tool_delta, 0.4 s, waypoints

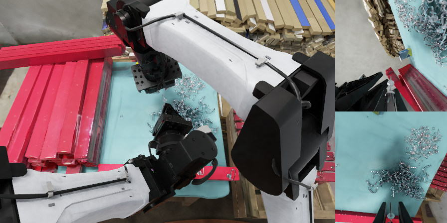R -17 426 305, 10 98 18, 95 -15 27, 19. L -2 439 248, -9 25 96, -39 88 -26, 11. Camera 569, 0 88 48, 100 0 0

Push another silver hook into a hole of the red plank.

R499553493498498499501 L470517463471484458489
